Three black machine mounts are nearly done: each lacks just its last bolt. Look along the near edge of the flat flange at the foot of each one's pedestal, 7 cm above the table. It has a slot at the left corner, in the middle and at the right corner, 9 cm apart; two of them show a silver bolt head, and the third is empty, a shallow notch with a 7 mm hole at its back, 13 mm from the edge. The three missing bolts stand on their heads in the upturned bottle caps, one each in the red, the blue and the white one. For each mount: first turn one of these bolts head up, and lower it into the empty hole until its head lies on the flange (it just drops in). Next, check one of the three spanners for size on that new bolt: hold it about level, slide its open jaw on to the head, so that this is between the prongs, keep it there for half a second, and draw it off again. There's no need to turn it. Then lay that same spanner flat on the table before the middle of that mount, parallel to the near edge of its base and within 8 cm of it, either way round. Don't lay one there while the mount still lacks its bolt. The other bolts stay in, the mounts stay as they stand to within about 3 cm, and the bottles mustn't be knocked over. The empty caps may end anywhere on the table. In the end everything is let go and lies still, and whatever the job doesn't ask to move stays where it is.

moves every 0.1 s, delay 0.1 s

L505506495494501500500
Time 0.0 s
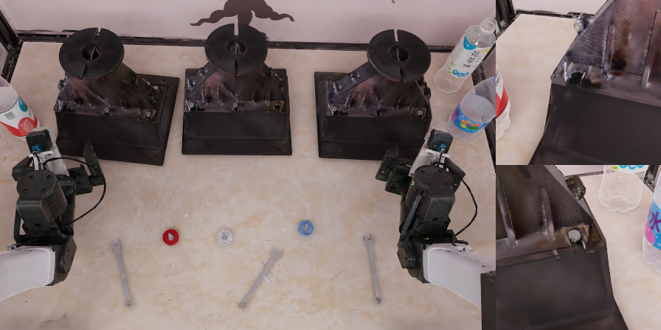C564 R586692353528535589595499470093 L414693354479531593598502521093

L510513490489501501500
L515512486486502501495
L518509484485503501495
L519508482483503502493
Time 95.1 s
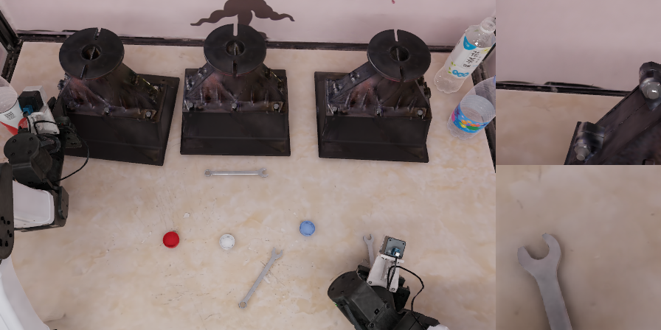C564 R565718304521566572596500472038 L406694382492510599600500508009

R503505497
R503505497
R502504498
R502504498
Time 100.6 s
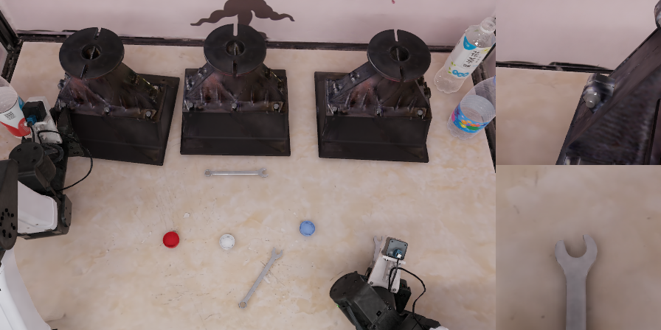C564 R566718304521564574596501471008 L406701377490516598600500510020

L548493444484509504500
L555491445483510506500
L555496443480510507505
L552503440477509508505
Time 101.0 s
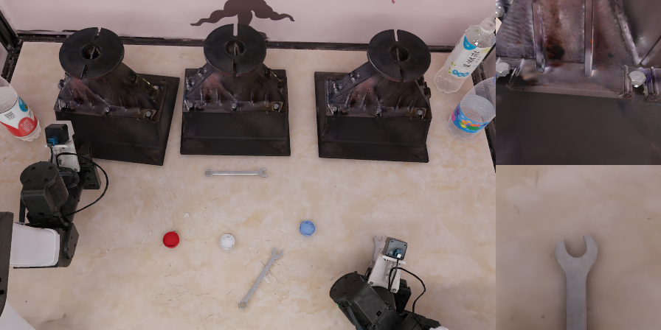C564 R566718304521564574596501471008 L423700359500534594600503499021

L549506438477508509500
L547508437476507510500
L545509437477507510500
L543507439477506509500
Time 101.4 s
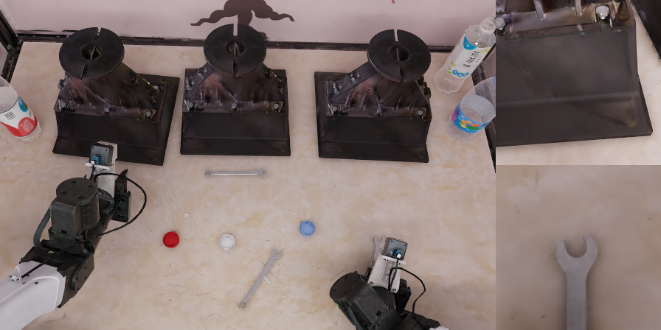C564 R566718304521564574596501471008 L443697340510552585598510482024

L545499445480505507506
L546493449482504505506
L547493450482504504500
L547493450482503503500
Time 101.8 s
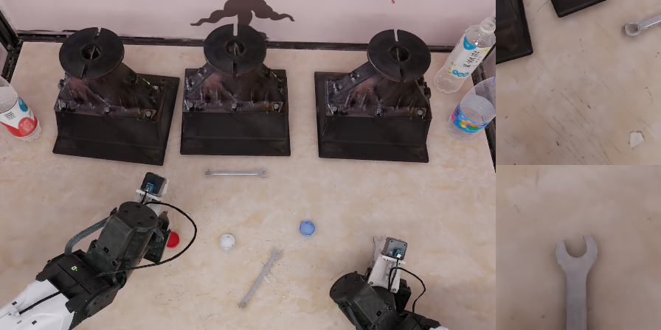C564 R566718304521564574596501471008 L463696321517570569592514464030

L550494450481503502500
L551495449480503502500
L553494450480502501505
L554494451481502500505
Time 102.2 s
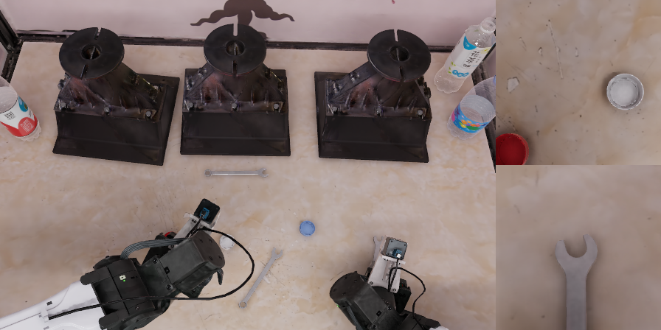C564 R566718304521564574596501471008 L482693304519583552586511450031

L549494459483502498500
L541495466485501497500
L532495476489500496500
L527495484492499496500
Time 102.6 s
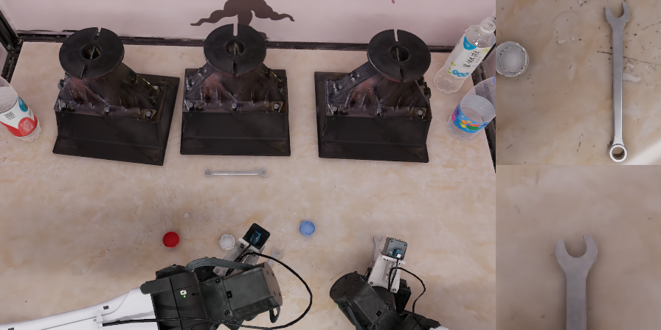C564 R566718304521564574596501471008 L498691290519591537582505444034

L518497491495499496500
L512497495497498496500
L508498498498498495500
L508497500499498495500
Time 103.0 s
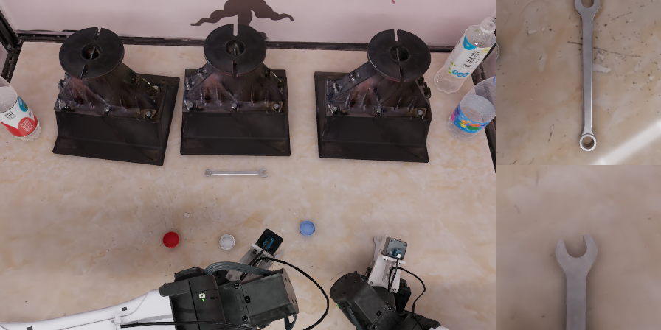C564 R566718304521564574596501471008 L501691287519593533583504444034

L509497500499499495500
L509497500500499495500
L509497501500499495500
L508497501500500496500
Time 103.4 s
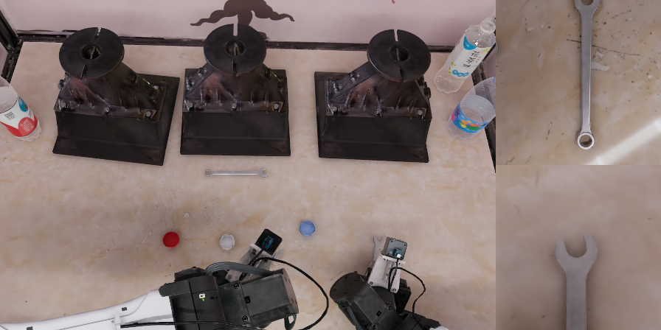C564 R566718304521564574596501471008 L501691287519593532583502445034

L506497501500500497500
L504498501
L502498501
hold
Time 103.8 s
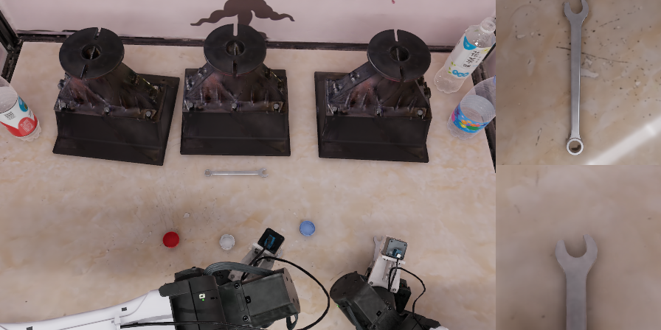C564 R566718304521564574596501472008 L503690287522592532583499445034

hold
hold
R503498496498500499493 L512504511510499491500
R505495493496500497493 L523509521519498483500
R503487496496499499493 L522519525524498480500
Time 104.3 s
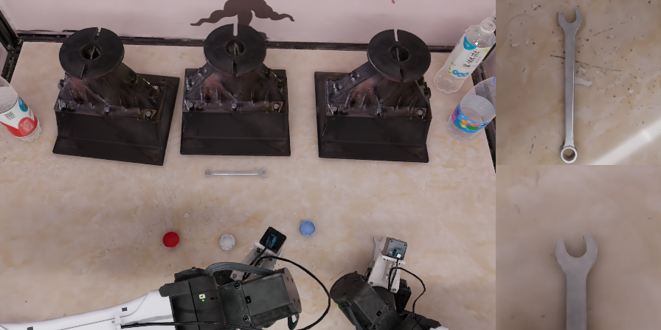C564 R566718304521565573596501472008 L505691288526590535583498445034

R499479501497498501493 L520518527525497479500
R496470518501496505493 L519515527526497479500
R494462534505493508493 L519515526526498479500
R497453554510491509493 L514523522522499485500
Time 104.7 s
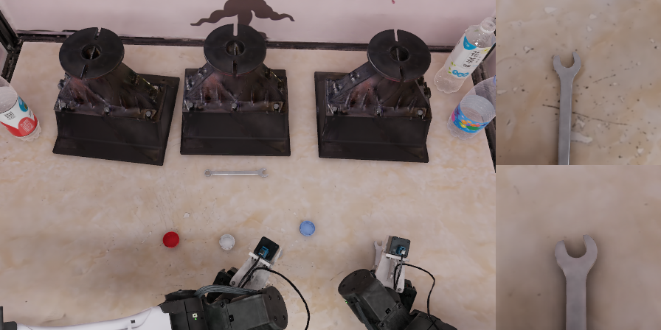C564 R567716302517572568597501475008 L508702293538577551584495445034

R497445569514487509493 L508530518518500491500
R502440581516484508493 L504525513512500495500
R506437588517482506493 L501519510508500498500
R510435591518482504493 L500510507506500499500
